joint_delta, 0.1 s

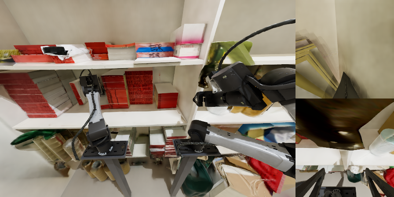R joints 53 9 52 -91 42 35, 109 -274 224, 84 0 -55, 0 -100 1, 93. L joints 27 154 141 -47 15 -68, 579 474 31, 54 -1 -84, 84 2 54, 0. Camera -242 12 443, 86 -1 -50, -2 -100 -2

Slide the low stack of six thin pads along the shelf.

L506490467462490503500
